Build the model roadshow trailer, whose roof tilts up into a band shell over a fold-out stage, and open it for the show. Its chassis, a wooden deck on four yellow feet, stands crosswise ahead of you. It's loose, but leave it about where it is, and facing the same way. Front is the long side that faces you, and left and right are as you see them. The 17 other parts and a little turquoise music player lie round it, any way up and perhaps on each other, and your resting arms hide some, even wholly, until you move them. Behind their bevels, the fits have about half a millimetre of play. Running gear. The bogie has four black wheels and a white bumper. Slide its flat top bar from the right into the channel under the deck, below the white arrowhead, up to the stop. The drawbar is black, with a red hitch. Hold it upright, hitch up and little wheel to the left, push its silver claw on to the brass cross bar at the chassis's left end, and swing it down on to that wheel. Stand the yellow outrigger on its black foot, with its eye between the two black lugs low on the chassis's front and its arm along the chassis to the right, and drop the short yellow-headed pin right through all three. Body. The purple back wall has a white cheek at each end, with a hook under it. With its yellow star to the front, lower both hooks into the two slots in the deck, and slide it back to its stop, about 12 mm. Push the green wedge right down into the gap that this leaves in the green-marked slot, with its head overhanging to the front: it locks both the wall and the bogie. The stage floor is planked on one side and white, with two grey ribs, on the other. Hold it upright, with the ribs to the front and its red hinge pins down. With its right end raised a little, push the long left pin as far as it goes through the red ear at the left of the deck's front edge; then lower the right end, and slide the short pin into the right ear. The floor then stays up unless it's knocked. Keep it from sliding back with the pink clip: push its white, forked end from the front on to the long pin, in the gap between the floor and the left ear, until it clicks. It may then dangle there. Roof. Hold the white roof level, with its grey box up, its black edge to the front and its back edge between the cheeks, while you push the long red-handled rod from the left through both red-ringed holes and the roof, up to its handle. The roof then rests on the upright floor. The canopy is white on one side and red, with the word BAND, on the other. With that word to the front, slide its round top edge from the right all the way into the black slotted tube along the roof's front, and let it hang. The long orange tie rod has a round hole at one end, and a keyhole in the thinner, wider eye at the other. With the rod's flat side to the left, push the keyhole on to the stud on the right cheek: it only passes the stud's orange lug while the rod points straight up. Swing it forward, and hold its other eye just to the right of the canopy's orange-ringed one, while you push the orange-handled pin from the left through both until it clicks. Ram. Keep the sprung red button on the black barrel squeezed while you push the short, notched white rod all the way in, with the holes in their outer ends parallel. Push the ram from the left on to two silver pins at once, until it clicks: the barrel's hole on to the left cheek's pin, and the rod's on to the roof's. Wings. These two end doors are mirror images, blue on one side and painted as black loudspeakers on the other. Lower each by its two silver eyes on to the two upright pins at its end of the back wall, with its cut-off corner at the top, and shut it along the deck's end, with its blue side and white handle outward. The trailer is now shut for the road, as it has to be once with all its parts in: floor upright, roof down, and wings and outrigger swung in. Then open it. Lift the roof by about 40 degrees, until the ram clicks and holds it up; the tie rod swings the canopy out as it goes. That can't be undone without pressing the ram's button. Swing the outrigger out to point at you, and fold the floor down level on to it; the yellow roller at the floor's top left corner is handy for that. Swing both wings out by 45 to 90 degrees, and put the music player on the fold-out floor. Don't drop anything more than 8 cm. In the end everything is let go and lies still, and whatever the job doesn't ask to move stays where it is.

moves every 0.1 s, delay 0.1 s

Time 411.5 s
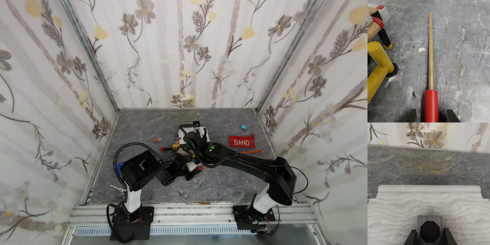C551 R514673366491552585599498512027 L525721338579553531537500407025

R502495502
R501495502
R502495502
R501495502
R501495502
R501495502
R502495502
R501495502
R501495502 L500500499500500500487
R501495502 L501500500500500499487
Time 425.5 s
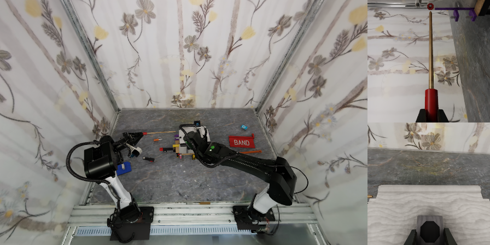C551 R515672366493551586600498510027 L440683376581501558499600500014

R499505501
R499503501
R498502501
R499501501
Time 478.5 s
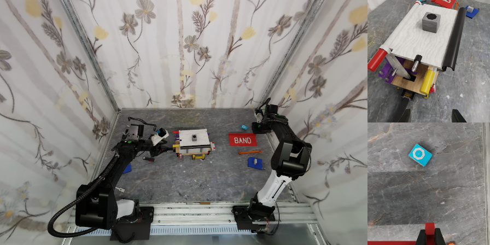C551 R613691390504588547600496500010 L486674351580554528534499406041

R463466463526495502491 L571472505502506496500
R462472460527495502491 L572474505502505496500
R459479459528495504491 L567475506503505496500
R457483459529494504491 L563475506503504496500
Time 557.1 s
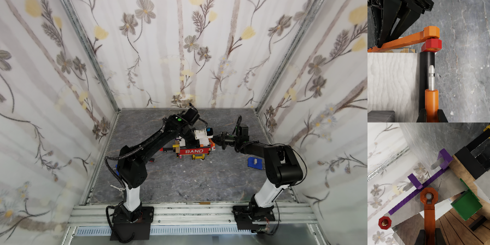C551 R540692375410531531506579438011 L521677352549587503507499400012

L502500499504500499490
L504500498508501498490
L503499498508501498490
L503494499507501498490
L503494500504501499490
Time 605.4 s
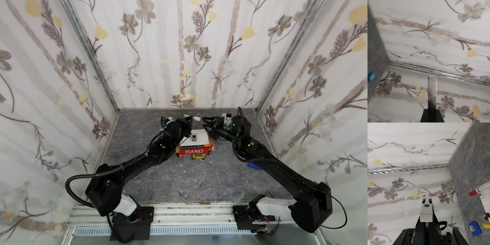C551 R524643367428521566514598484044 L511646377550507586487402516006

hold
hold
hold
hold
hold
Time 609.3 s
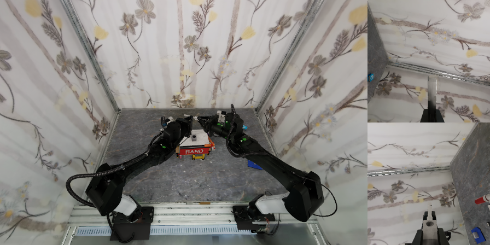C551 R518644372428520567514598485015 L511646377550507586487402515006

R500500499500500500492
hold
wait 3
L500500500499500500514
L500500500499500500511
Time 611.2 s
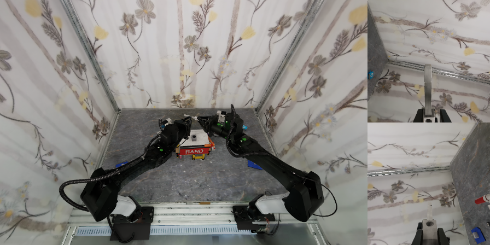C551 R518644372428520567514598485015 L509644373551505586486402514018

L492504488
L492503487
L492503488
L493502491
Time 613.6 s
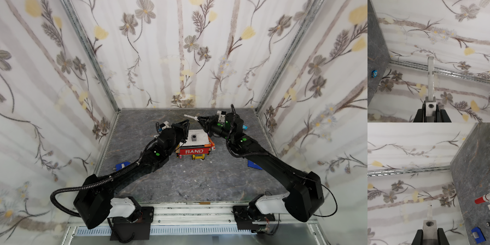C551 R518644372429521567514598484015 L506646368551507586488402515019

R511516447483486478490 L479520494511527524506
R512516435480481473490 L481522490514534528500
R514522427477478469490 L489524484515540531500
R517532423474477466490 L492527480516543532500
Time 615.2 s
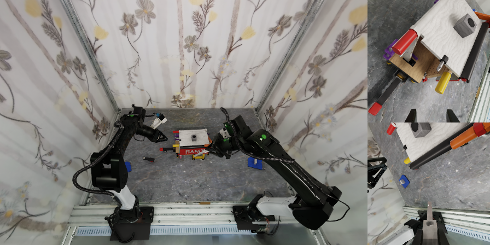C551 R527654333440577522569564465015 L473679361568574504550457425033

R500502499498498498490 L465537480510540531506
R500502500498498498490 L464536484510539530500
R500502499498498498490 L464538486510539530500
R500502499498498498490 L464540488509538531500
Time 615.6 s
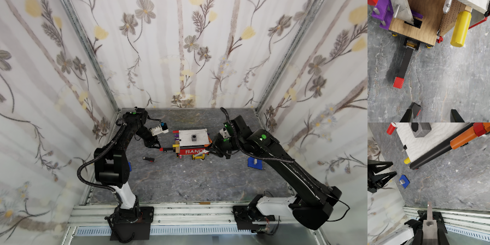C551 R527654333440577522569564465015 L463688357541591496528483406039

R501502499498498498490 L463545488509537532506
R501502499498498498490 L463544491510537531506
R500502499498498498490 L468543496511532526507
R500502499498498498490 L473540501511526521500
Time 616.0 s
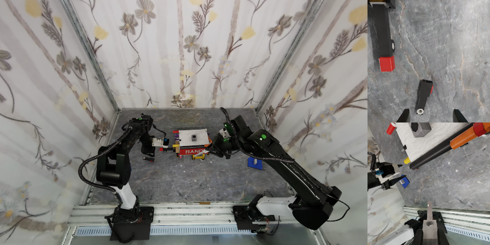C551 R527654333440577522569564465015 L454703352510599493496494400045

R500502500498498498490 L482530505508517513500
R500502500498498498490 L490520508505510507500
R500502499498498498490 L496508509504505502500
R500502499498499498490 L499505504
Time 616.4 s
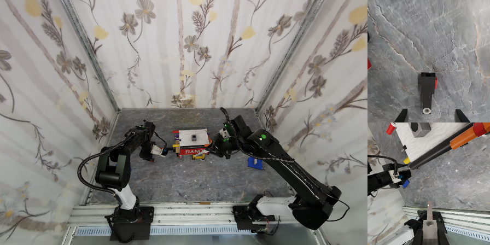C551 R527654333440577522569564465015 L450711354498600501483501401047

R501501499498499498490 L499504498
R501501499498499498490 L499503495497501500500
R501501499498499498490 L500503494496501500500
R500501499498499498490 L500503494496500500500
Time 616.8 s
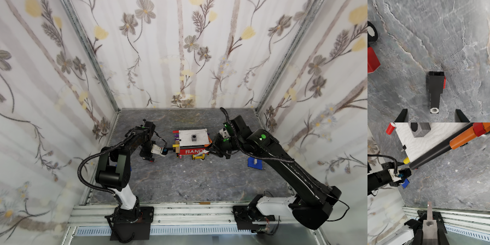C551 R527654333440577522569564465015 L449711355498600503482503402047

R500501500498499498490 L500503494496500499500
L500503494496500499500
R501502499 L500503494496500499500
R501502499 L500503494496500499500
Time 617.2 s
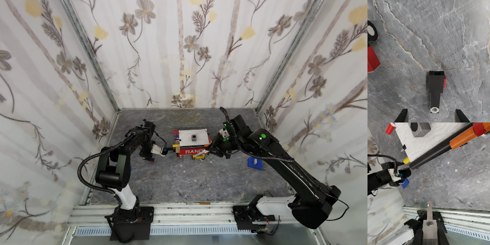C551 R527654333440577522569563465015 L449711355498600503482503402047

L500503493496500499500
L500503494496500499500
L500503494496500499500
L500503494496500499500
L501503494496500499500
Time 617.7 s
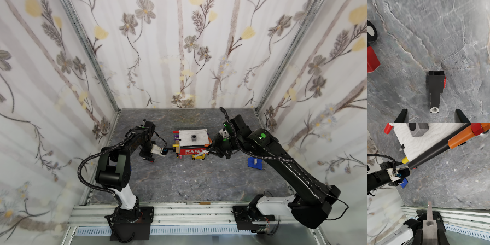C551 R527654333441578521570562465015 L449711355498600503482503402047

L501503494496500499500
L501503495496500499500
L501503496497500499500
L501503496
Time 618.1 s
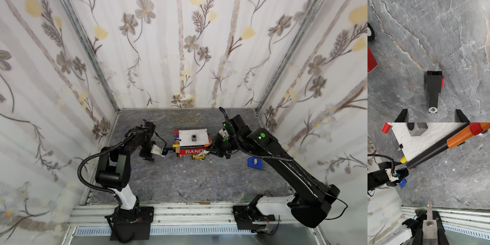C551 R528655333442579520571562465015 L449711354497600502482502402047

L501503496
L501503496
L501503496
L501503496
L501503496
L502503496
L501508497
L500514497
L500520497
L501522499
L501519502
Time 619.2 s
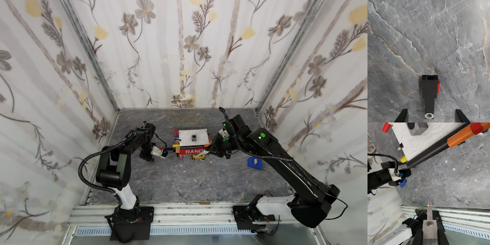C551 R527655333441578520571562465015 L449714352497600500481499402047

L502514504
L501512504
L501512503
L501513502
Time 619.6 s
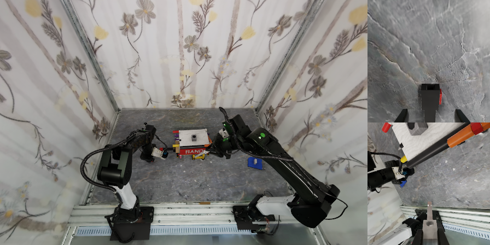C551 R527655333441578520571562465015 L449718353497600500481500402047

L501512501
L500511501
L500510501
L500508501
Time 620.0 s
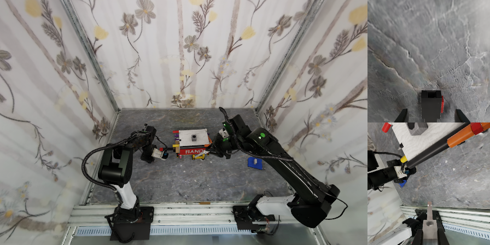C551 R527655333441578520571562465015 L449720353497600501481500402047

L500507500
L500506500
L500505500
L500505500
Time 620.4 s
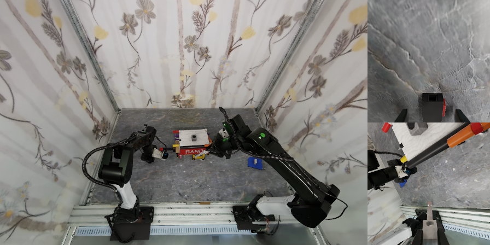C551 R527655333441578520571562465015 L449721353497600501481500402047

L500505499
L500505499
L500504499
L500504499
L500504499
L500504499
L500504499
L501504499
L501503500
hold
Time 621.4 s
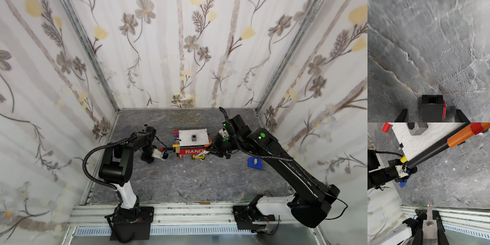C551 R527655333441578520571562465015 L449722353498600500481500402047

hold
hold
L500500500500501499477
L500500500500501499477
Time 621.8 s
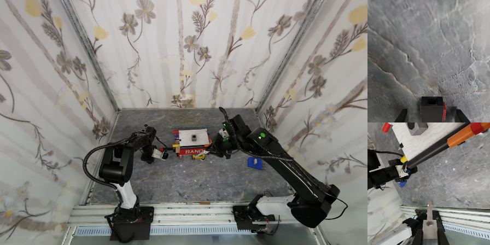C551 R527655333441578520571562465015 L449722353498600500481500402042

L500500500500500499487
hold
hold
hold
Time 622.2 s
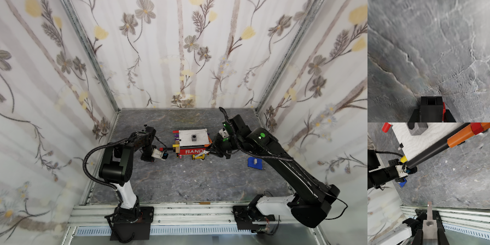C551 R527655333441578520571562465015 L449722353499600500481500402025

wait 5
L500500500500500500484
L500500500500500500484
L500500500500500500490
L500500500500500500490
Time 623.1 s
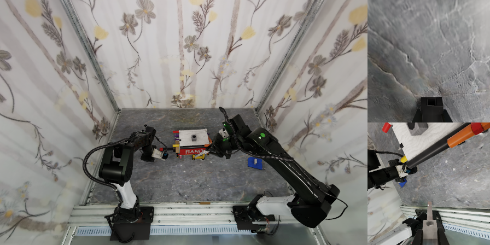C551 R527654333441578520571562465015 L449722353499600500481500402020

L500500500500500501490
L500497500
L500495500
L500485500
L500475500
L500469501
L501465503
L501472502
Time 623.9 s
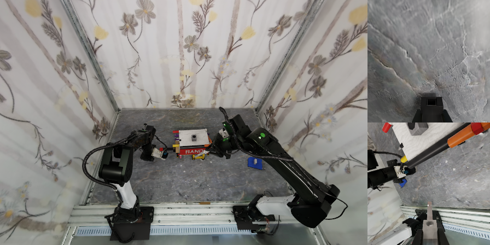C551 R527654333441578520571562465015 L449719353499600498481498402020

L500479500
L500486500
L500487501
L501487503
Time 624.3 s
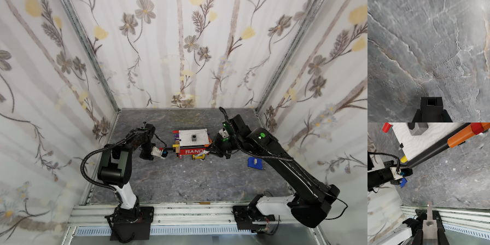C551 R527654333441578520571562465015 L449716352498600497481497402020

L501487503
L501487504503501500490
L501487504503501500490
L501487504503500500490
L501487505503500500490
L501488505503500500490
L501488505504500500490
L502488505504501500490
L501488505504501500490
L501488505504500500490
L501488505504500500490
L501488505504501500490
L501488505504501500490
L501488505504500500490
L501488505504500500490
L501488505504501500490
L501488505504501500490
L501488505504500500490
L501488505504500500490
L501488505504500500490
L503475498512495493490
L504462492520489487490
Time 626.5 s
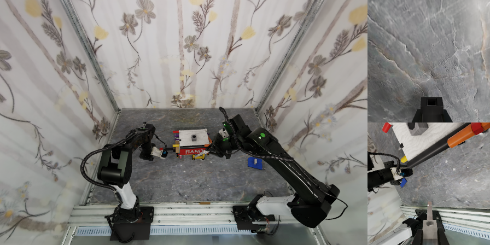C551 R527654333441578520571562465015 L449715352499600498482498402020

L521455484529483480490
L540457483533479475490
L558463484534478472490
L566465487535476470490
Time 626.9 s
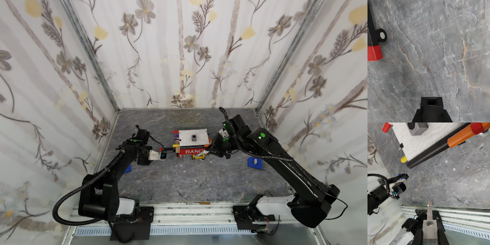C551 R527654333441578520571562465015 L457703342515594529499530405020

L568463492536473468490
L566461495537469466490
L564458498537465465490
L561455500538461462490
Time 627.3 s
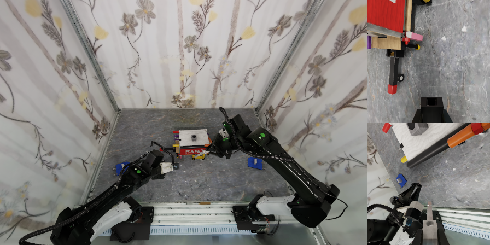C551 R527654333441578520571562465015 L481697331533574558519555419020

L556453503538458461490
L552452504539457458490
L529458510530464465490
L509458514522472470490
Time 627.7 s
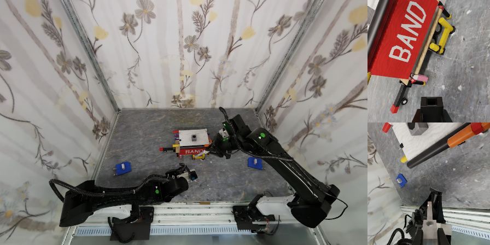C551 R527654333441578520571562465015 L501696325529548583545570444019

L498453517516480473490
L498462512511486480490
L499471508508491485490
L500476506506493488490
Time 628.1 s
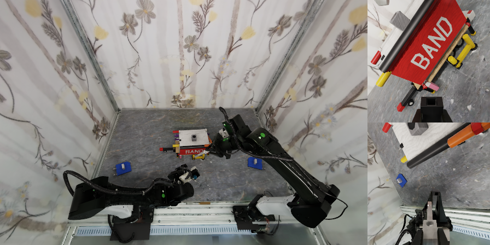C551 R527654333441578520571562465015 L500690328524536590561567457019

L501477505506494489490
L500479505505494490490
L500479505505494491490
L500480504505495491490
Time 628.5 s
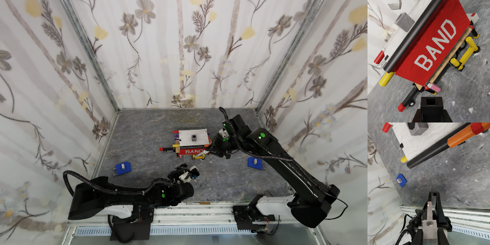C551 R527654333441578520571562465015 L500689329524535591562566458019

L500480504505495491490
L501480504505495491490
L501480504505495491490
L501480504505495492490
L501480504505495492490
L501480504505495491490
L501480505505495491490
L501480505505495492490
L501481504505495492490
L501481504505495492490
L501481504505495492490
L501481504505495492490
L501481504505495492490
L501481504504495492490
L501483504504496492490
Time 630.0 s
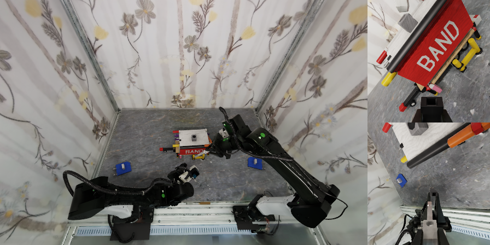C551 R527654333441578520571562465015 L500688329523533592565565461019

L500487503503497494490
L499491502502498496490
L499493501502498497490
L500494501501498497490
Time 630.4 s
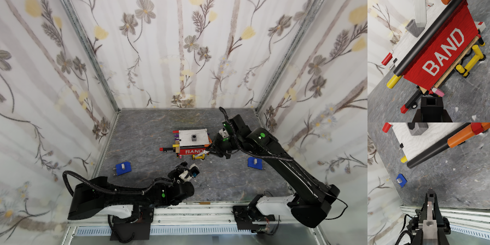C551 R527654333441578520571562465015 L501686330523531592567564462019

L500494501501498497490
L499494501501499497490
L500495501
L499495501
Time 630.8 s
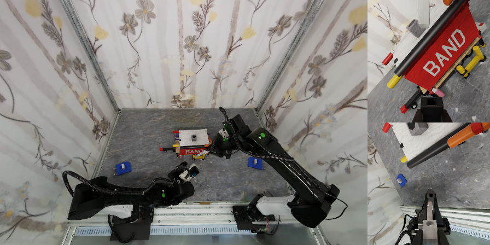C551 R527654333441578520570562465015 L501685330523530593568563463020

L500495500
L500496500
R497503500 L500496501
R495507499499499501490 L499496501
R491513498 L499495501
R489519496497499502490 L499496500
R489518495497499502490 L500496500
R490514497 L500496500
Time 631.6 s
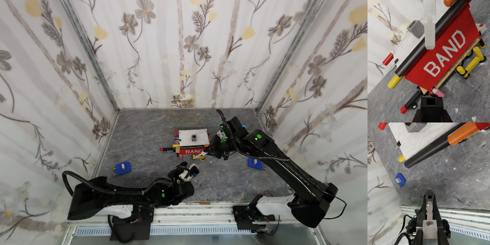C551 R525659332441579518570561464015 L501685330523530593568563463020

R490509498 L499496501
R491508498 L499496501
R493508498 L499496501
R495507498 L500496500
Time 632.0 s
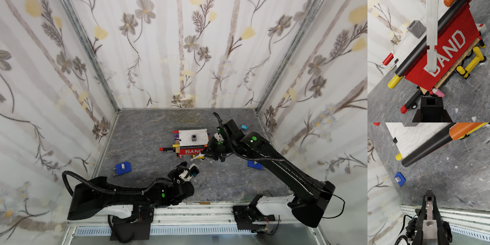C551 R523661332439578518569562464015 L501685330523530593568563463020

R495508498 L500496500
R495509499 L500496501
R496508499 L499496501
R498507500 L499496501
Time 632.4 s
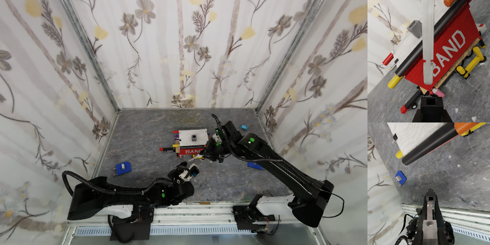C551 R520662331438577517569563464015 L501685330523530593568563463020

R499506500 L500496500
R500506500 L500496500
R501507499 L500496500
R501507500 L499496501
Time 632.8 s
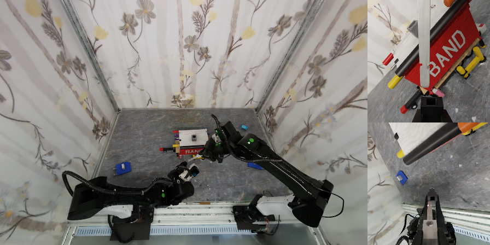C551 R520662331438576517568564464015 L501685330523530593569563463020

R501507499 L499496501
R501506499 L499496501
R501506499 L500497500
R501506499 L500497500
R501506499 L500497501
R501506499 L499497501
R501506500 L500497501
R501504500 L500497500
L500498500
L499498500
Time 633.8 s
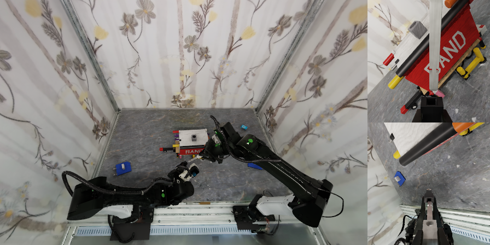C551 R520664331439577517569563464015 L501685330523530593569562463020

L499498501
L499498501
L499498500
L499498500
L499498500
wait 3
R499500500
R497501499
R495501499500500499490
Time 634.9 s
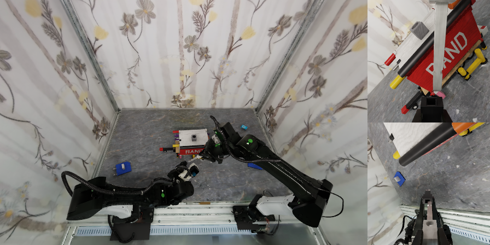C551 R520664331439577517569563464015 L501684330523529593569562464020

R495501500
R496501501500501498490
R497500502
R498498503
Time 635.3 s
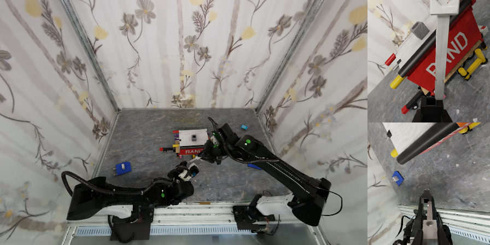C551 R519665330440579517571561464015 L501684330523529593569562464020

R499496503
R499496503
R499496503
R499496502
R499496502
R499496502
R499496502
R499496502
R499496502
R499496502
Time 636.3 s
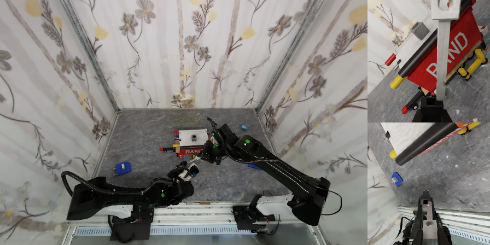C551 R519665331441579517571561464015 L501684330523529593569562464020

R499497501
R500498501
hold
hold
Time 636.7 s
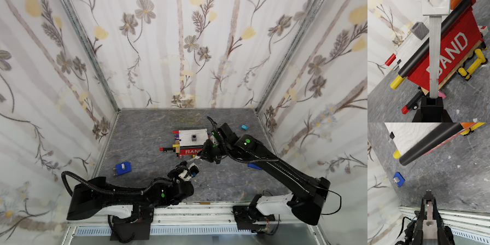C551 R518664331440578518570562464015 L501684330523529593569562464020

hold
hold
R500501500
R499501500501500499490
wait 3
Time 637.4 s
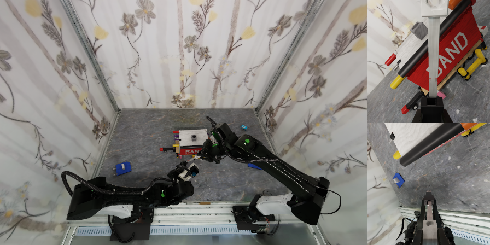C551 R518664331441578519570561464015 L501684330523529593569562464020

hold
hold
R498501499
R498501499
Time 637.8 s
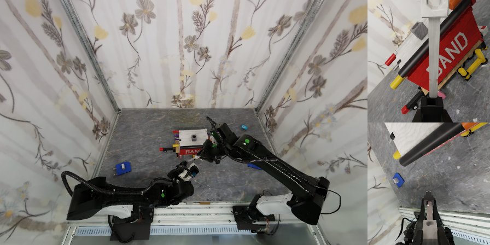C551 R518664331441579519571561465015 L501684330523529593569562464020

R497501499
R498501501
hold
hold
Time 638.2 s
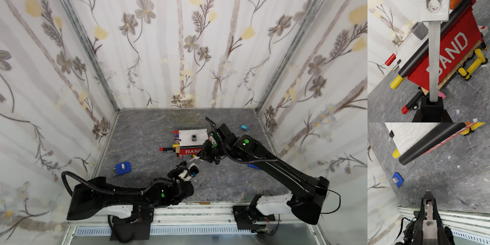C551 R518665331441579518571561465015 L501684330523529593569562464020

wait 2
R500499502
R502498502
R504496502
R505494502
R505494502
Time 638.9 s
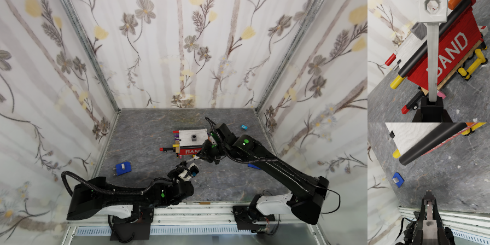C551 R517664331441578519570562465015 L501684330523529593569562464020

R506495500
R506499498
R505500497
R504500497
